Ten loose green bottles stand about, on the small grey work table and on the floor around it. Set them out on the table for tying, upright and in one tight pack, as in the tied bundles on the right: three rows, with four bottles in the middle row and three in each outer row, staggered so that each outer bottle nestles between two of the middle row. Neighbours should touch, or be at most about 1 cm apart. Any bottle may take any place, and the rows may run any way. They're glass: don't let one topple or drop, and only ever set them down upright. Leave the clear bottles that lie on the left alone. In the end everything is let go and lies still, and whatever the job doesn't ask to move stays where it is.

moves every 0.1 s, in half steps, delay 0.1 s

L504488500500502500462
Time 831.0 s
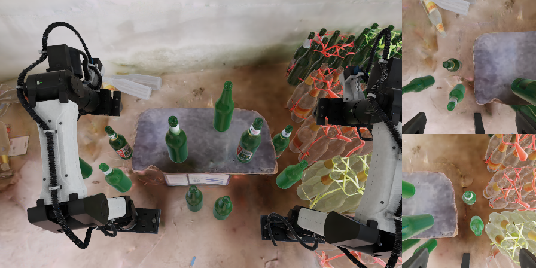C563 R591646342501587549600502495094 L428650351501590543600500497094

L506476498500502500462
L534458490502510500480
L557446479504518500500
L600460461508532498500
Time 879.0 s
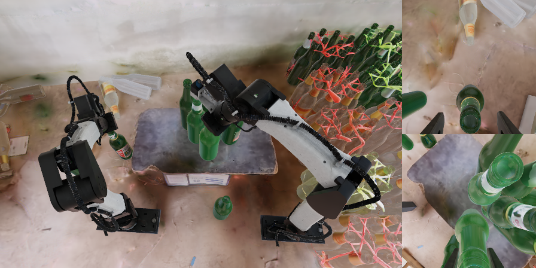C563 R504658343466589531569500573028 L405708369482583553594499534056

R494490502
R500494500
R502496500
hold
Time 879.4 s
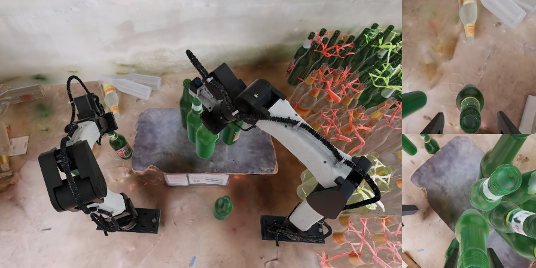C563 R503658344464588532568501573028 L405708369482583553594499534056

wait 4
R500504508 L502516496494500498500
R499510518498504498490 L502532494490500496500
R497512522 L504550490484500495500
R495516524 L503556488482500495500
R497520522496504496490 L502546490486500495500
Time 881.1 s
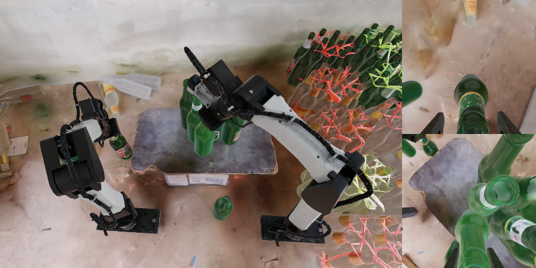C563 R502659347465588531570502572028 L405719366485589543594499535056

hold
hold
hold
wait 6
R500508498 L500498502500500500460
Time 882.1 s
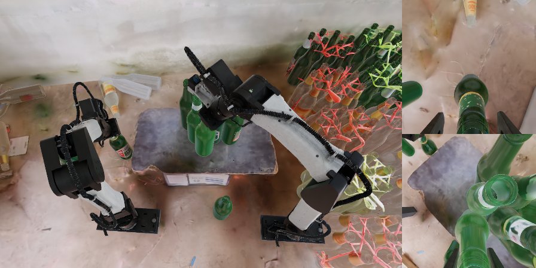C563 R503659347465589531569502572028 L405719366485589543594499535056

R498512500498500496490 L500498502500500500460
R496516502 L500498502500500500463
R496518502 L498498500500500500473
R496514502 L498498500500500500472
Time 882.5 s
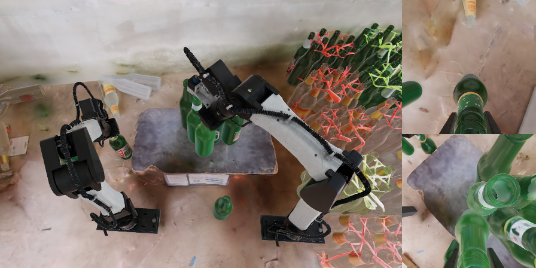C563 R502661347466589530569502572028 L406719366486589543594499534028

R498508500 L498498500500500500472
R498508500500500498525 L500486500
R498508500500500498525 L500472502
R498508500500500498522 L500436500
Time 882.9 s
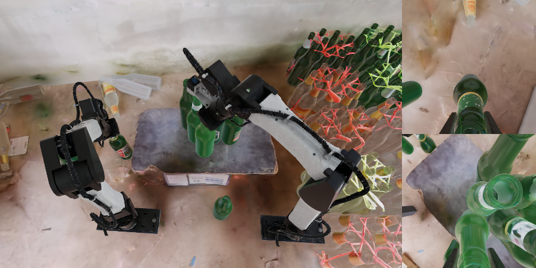C563 R502660348465588531569502572052 L406719366486589542594499534028

R502516496 L498402502
R506504494498502496500 L498350504
R506490494500502498500 L495306514512500505490
R506458492513502511500 L497282514516500507490
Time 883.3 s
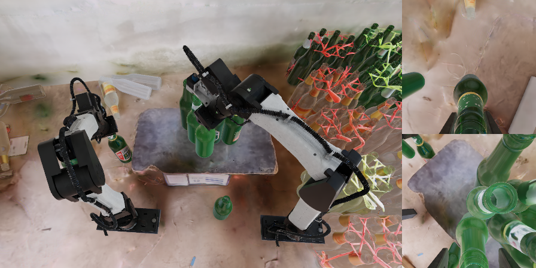C563 R501659348465588532569502572052 L406707365488592537594499534028

R507428488525502521500 L500282504514500505490
R518420455523496521500 L509298488508500504490
R526422423519492515500 L515310473504502500490
R533456380510482508500 L528320465502504500490
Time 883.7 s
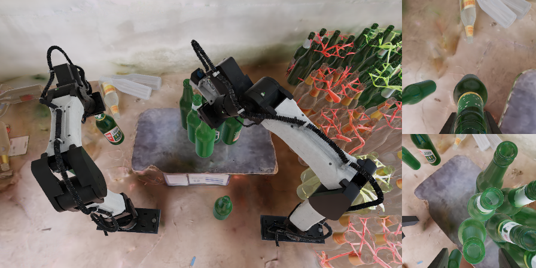C563 R503645342453578541567501574052 L405673369485589543594499534028

R537494354502476500500 L536324462502508500490
R545540344498472494500 L570356461502518500490
R547560346496470492500 L600390461500528500490
R544594362496470492500 L638448462498542498490
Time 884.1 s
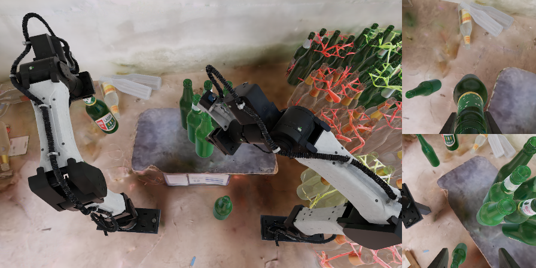C563 R508647320447578534555501584052 L412651366487587547596499528028

R537614382500472496500 L656476461498548500490
R528638415500478498500 L663490464504554502490
R517648439502482500500 L665490468512554501490
R506650466504490504500 L653494475516552501490
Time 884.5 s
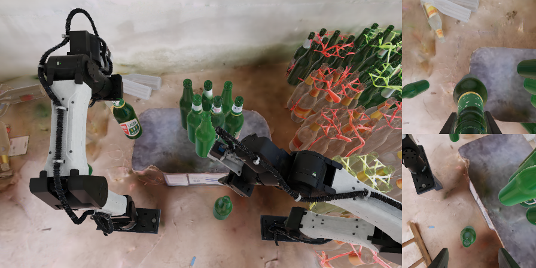C563 R515668302446581523541501591052 L440653362503591542600499496028

R499650478504492506500 L646496487518548501490
R495636488504496508500 L626494502522540499490
R492620496506498510500 L615488513524534497490
R488594501507500512500 L591484520526524495490
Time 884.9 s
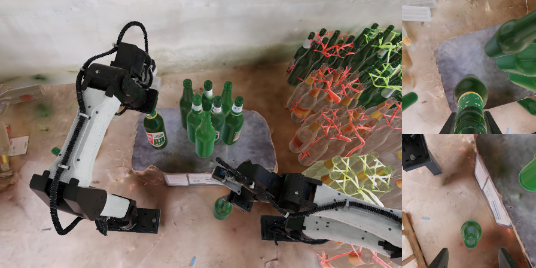C563 R518693298447582521538501593052 L463658356514592538594499467028

R488578503506500510500 L575486525524518495490
R488552505506500510500 L555490527520510495490
R490540504504500508500 L543490528518506495490
R494528502 L527488529516500495490
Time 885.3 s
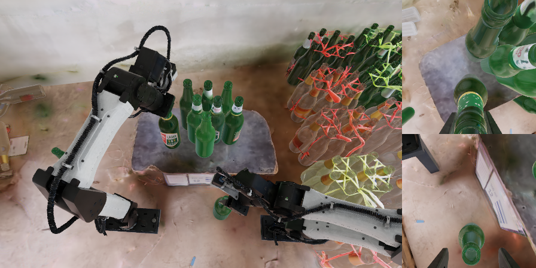C563 R517702298443579522537501593052 L473658356519590539590499457028

R500524500 L515484527516498495490
R506520498 L509482526516496495490
R510522496 L509482524516496495490
R512524495 L509482524516496495490
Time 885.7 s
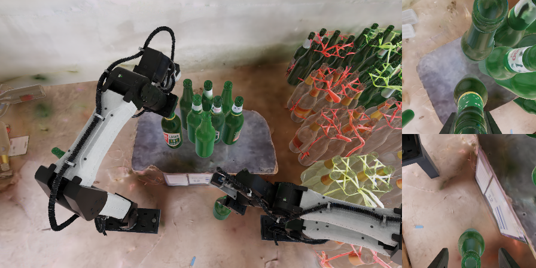C563 R515702299441577523537501593052 L474659357519590539590500456028

R512526495500502494500 L509482524516496495490
R512522495 L509482522514496495490
R506512496 L507484518512496495490
R502504500 L504486510508496496490
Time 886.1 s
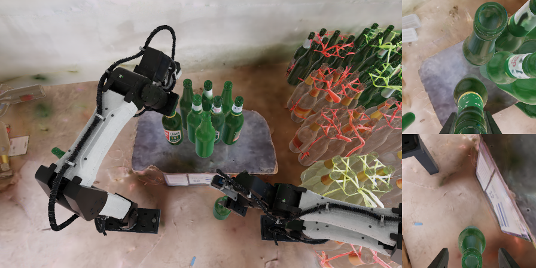C563 R516705298443579522537501593052 L474658359519588543590501457028

L502490506506498496490
L500494500
L498494498
L498494496
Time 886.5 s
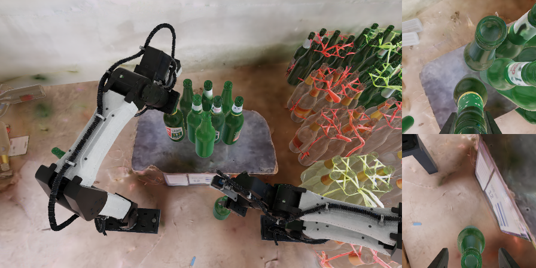C563 R516705298443579523538500593052 L475658360520587544591501458028

L498492496
L498492496
L498492496
L498494496
L500494496
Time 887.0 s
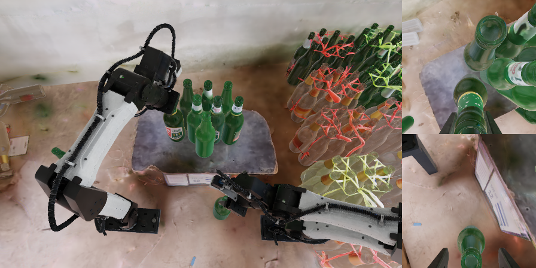C563 R516705298443579523538500593052 L475657360520587545591501458028

L500498498
hold
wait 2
R506518498496500492500 L508506504498502502490
R510534496493500484500 L512510507496502502490
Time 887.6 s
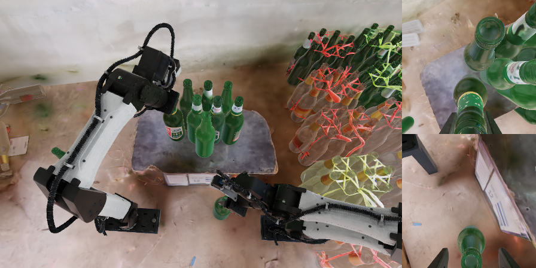C563 R516705298443579523538500593052 L475657360520587545591501458028

R516552493491500476500 L519514513494504502490
R518560493489500472500 L527520519492504504490
R516550493491500476500 L529522523492504504490
R512536495493500482500 L527518523494504504490
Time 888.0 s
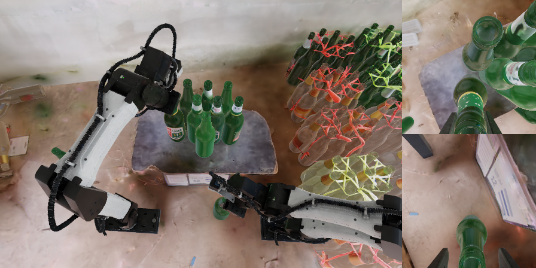C563 R519715297456588518538500593052 L477659360520588543590501456028

R504516498498500492500 L517508517
R500504500 L513500515
L511498516
L511498516
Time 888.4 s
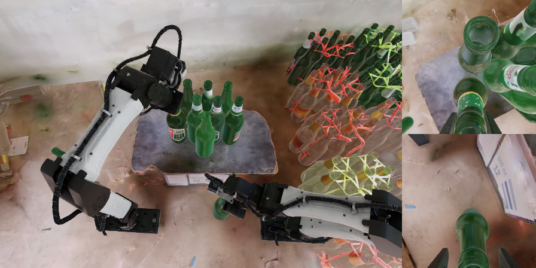C563 R520717296459590516538500593052 L478660361520589542590501456028

L511500516
L511500514
L509502512
L506504506
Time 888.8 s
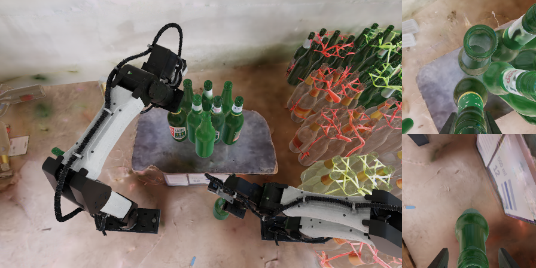C563 R520717296459590517538500593052 L479659362520588542590501456028

L502502502
hold
hold
hold
R500498500498500500460 L500504500
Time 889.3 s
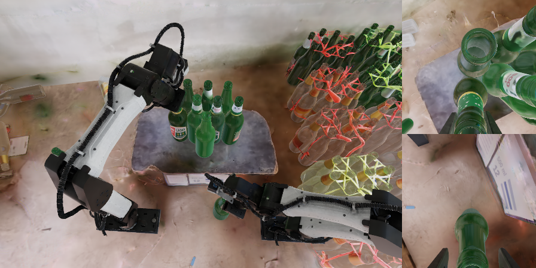C563 R520717297459590517538500593043 L479660363520589542589501455028

R500498500498500500460 L502508502496500500490
R500498500498500500467 L502512504
R500498500500500500473 L502514504
R500498500500500500473 L500512502
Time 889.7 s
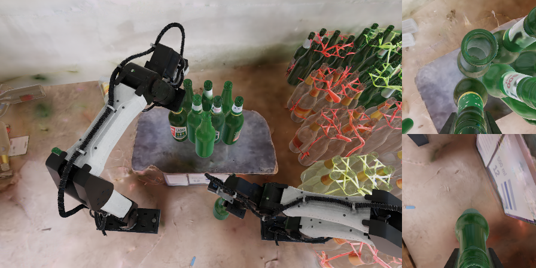C563 R520717297459590517538500593028 L479661363519589541589501455028

R500498500500500500473 L498508502
R500486500 L498508500498500502524
R500472500 L498508500498500502524
R500436500 L498508500498500502522
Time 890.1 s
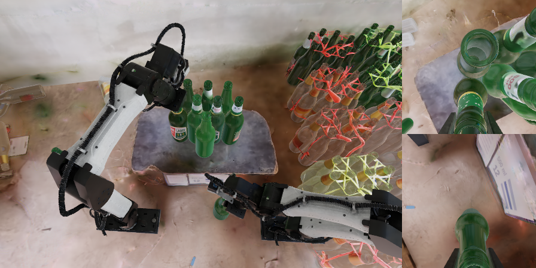C563 R520717296460590516538500593028 L480659364520588543589501455051

R496402502 L496518492492500504500
R490364504502500508490 L493508488492500504500
R484344507505500514490 L493496488494500502500
R490340506507502512490 L491466488502500498500
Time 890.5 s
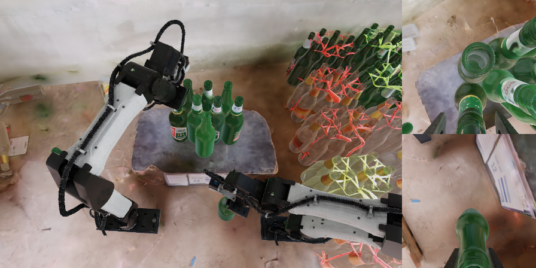C563 R520702296462591515538500593028 L480658365521587545590501455051

R502348502504502508490 L487442487508500494500
R510354500504502506490 L455440478506492496505
R514356501504504504490 L427442469500486498505
R516356507504506506490 L382464457496472498500
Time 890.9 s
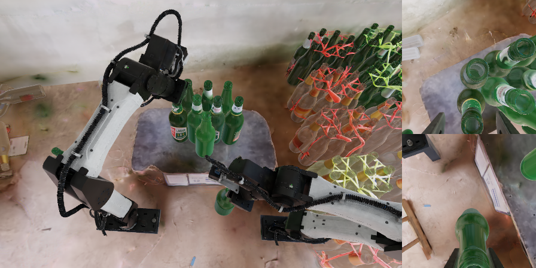C563 R520679296459590517538500592028 L478649367523583551591501458056

R515356513504510506490 L358484451494464500500
R517366529504516504490 L347524441490460500500
R522372547504524504490 L347560441486456503500
R526406583504538504490 L357588447484456501500
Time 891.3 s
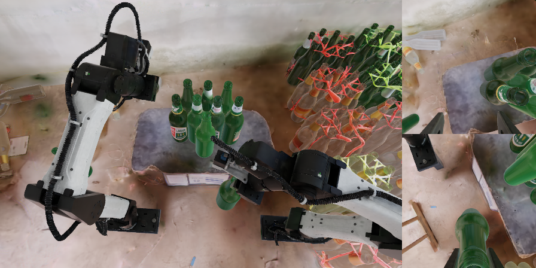C563 R522657300459589520544500590028 L453647362510581557598500482056

R525436611504548506490 L366592460490456500500
R520478633504550506490 L371586472496454498500
R509500642506546508490 L373580478502454498500
R490506635509534512490 L375578480504454500500
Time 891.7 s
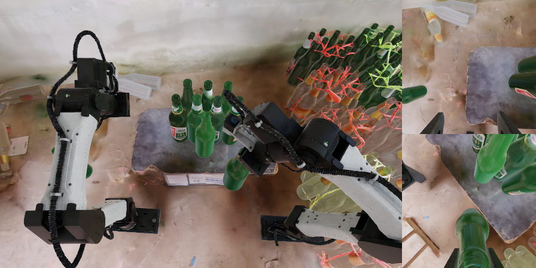C563 R528654318470591527568500574028 L430661356494585552599500511056

R470500632515524515490 L375578480504454500500
R457490618519514519490 L375578482506456500500
R453484604521508519490 L373578484506456502500
R456472584521504519490 L375580484506458502500
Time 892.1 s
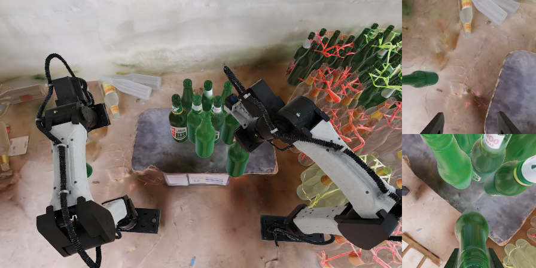C563 R527661333476593529577500563028 L408675351479585548592500539056

R461464568521502519490 L375582486506460502500
R468464552521500517490 L371590488504462500500
R474464537519498517490 L371598488500464500500
R477464531519498515490 L373596488502466500500
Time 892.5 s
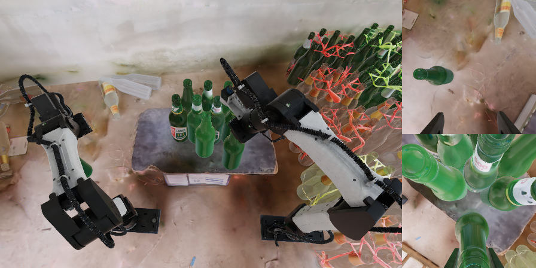C563 R525661338475592531578500562028 L386687348467584542579500561056

R477464529519498515490 L377592488502470502500
R479466529517498515490 L387582487502474502500
R479466527517498515490 L399576487502478502500
R481468525517498513490 L419564488502484500500
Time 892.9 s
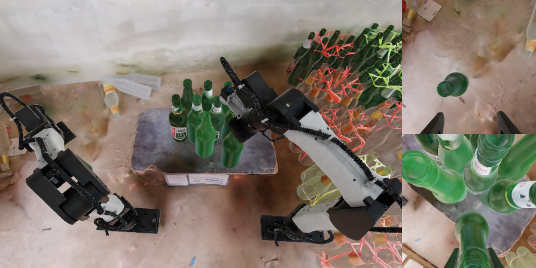C563 R524660339474591533578500562028 L367700346460584536567500574056

R483470521515498511490 L431554489502486500500
R487474513510498510490 L452538492502492500500
R490482506506498508490 L464526498502496502500
R496490502 L478512501
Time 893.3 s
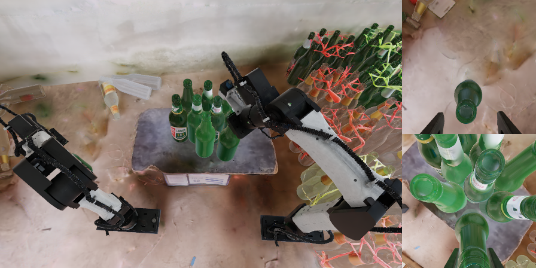C563 R522657342469587537578501563028 L358707344458584533562500579056

R500496498 L486506503
R502498498 L494506500
R502498498 L496508498
R502498498 L498508498
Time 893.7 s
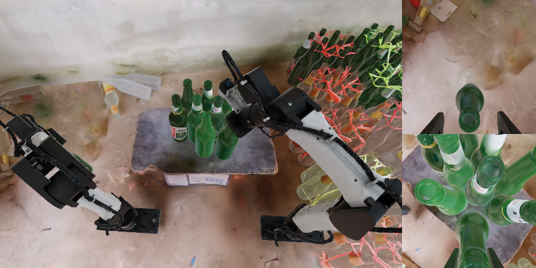C563 R522657342468587537578501563028 L357707344456583534561500579056

R502498498 L498510496
R502498498 L500508498
R502498498 L500506498
R502498498
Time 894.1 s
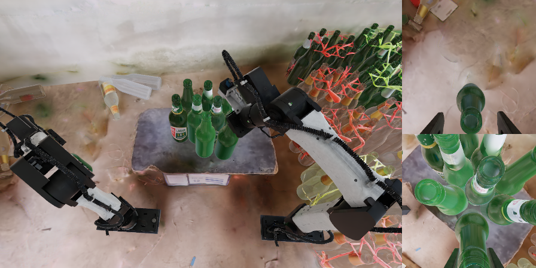C563 R522657342468587537578501563028 L357708344457584534562500579056

hold
hold
hold
hold
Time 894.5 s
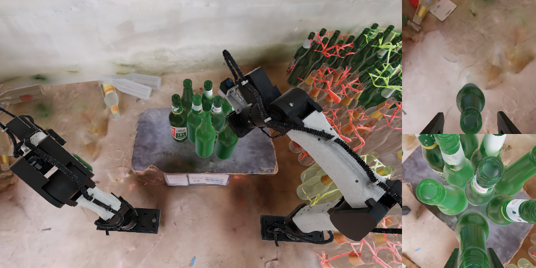C563 R522657342468587538578501563028 L357708344457584534562500578056

hold
R496506506 L504516498496498496500
R493510514498500496490 L506532496494500492500
R487516525496502496490 L510550492491500488500
R482520535494502494490 L512558489489500486500
R482526535492502494490 L512548491489500488500
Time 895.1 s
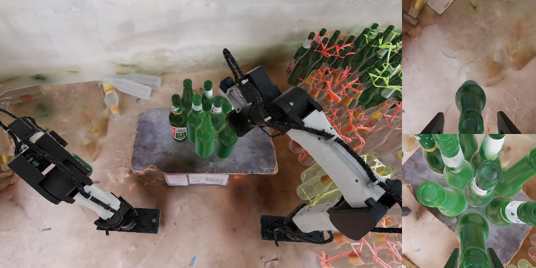C563 R521656345468587538578501563028 L358715343462588530562500578056

R483532529492502494490 L510540492492500490500
R489528517492500494490 L506520496496500494500
R491520512496500496490 L504508498
R492516510 L504502498
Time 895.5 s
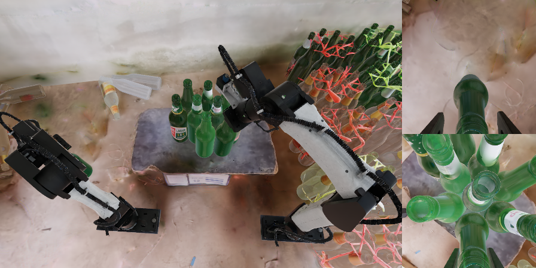C563 R520658346469588537578501562028 L359719343465589528562500578056

R492516510 L504502498
R492516510 L504504498
R492516510 L504502496
R492514508 L504502498
R496510506 L504502498
R498502504 L504502496
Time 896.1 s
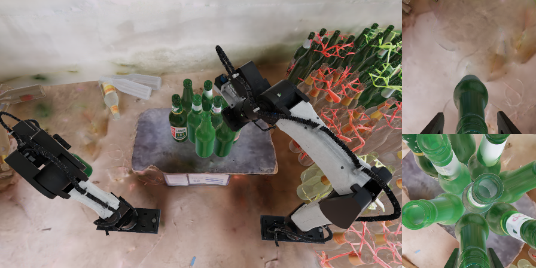C563 R519660347471589535578501562028 L358719343465589528562500578056

L504502498
L504502498
L504502498
L504502496
R498504502498500498490 L504502498498500500460
R498508504 L504502498498500500460
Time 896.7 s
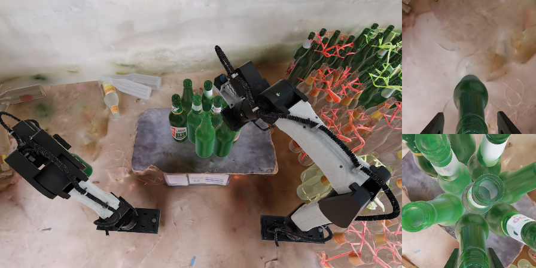C563 R519660347471589535578501562028 L358719343465589528562500578038

R498512504 L504504496498500500462
R498514502496500498490 L504502496498500500473
R498512502 L504502496498500500473
R498512502 L504502496498500500473
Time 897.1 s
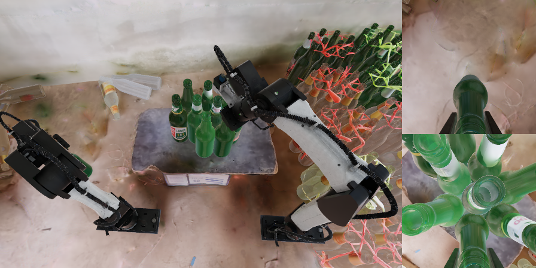C563 R519661348471590534578501562028 L359719343465589529562500578028

R500508500498500498525 L504490496
R500504500500500500525 L504476498
R500504500500500498522 L504442498
R509520488492500494500 L504406498
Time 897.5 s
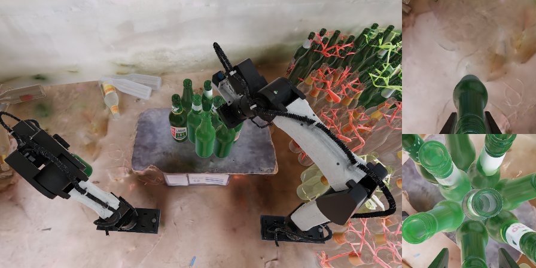C563 R517658350468587538578501562052 L359718343466590528562500578028

R515516481490500492500 L502354498
R515502481492500492500 L494308506508500508490
R515472481498500496500 L493272516515502515490
R515442483506502502500 L503266514515504517490
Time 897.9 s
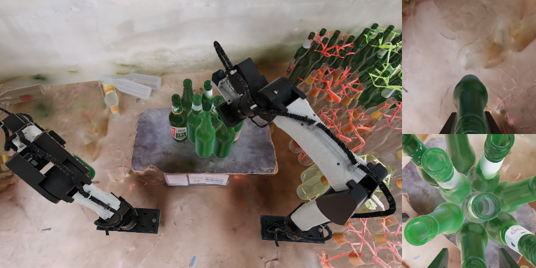C563 R517657350468587539578501562052 L361702341470592524562499578028

R533434480506506500500 L532284503511508512490
R553440476502510498500 L560304489506510506490
R595460466496520494500 L601336481504518502490
R626478460494528494500 L631354476504522502490
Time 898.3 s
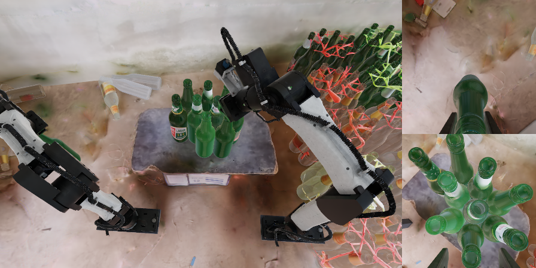C563 R520645351465582545580501560052 L364674342468591528565500576028

R650498455492536492500 L655374467508530504490
R656518453490540492500 L662386462510534504490
R642534457486540491500 L662400460512540505490
R626540462484538491500 L664414460512544505490
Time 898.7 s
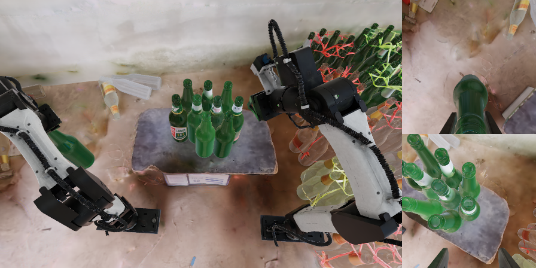C563 R544641347474581553591501542052 L389660337474591532577499564028

R601540467484532493500 L666430460512554503490
R585538468484528493500 L666442458512560503490
R561534469486520495500 L668452462514570501490
R545532470486514495500 L671460468514580501490
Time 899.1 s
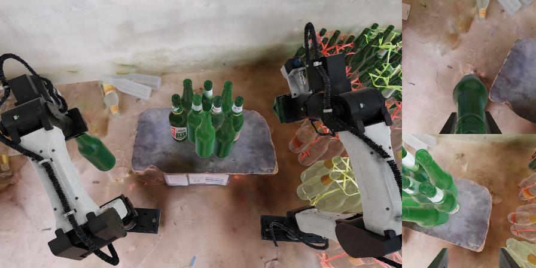C563 R557642346483581556596501527052 L416652331485590541593499536028

R529532473486508495500 L671470482512588499490
R519530475486506495500 L670478494512592499490
R513532475486504495500 L665486512512586499490
R511532475486502495500 L659490527516576497490
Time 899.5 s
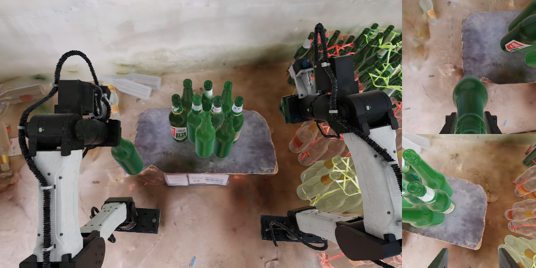C563 R560642346485581556597501524052 L445651328509590543598499480028

R511532475486502495500 L648496547516558497490
R511528475486502495500 L641500572518544495490
R509524480488502495500 L626498586522528493490
R507514486492502496500 L616494589524518489490
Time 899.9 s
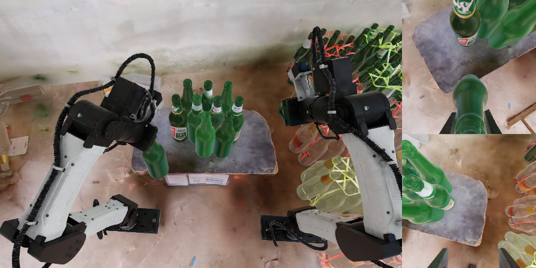C563 R560645344486584553597501524052 L468656331521592532585499447028

R506508492 L596486580525510487490
R504502496 L583480572525506485490
L565474561523502485490
L553468554523500485490
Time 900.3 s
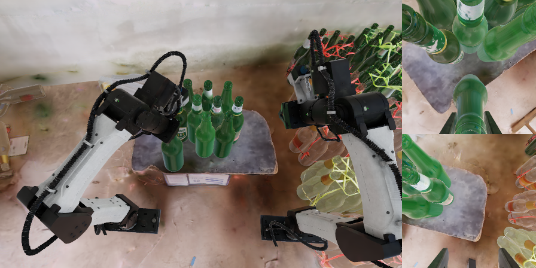C563 R561646342487585551597500523052 L479660338523592532580501440028

L540466546521498485490
L536466544519496485490
L534466542519496483490
L532466541519496483490
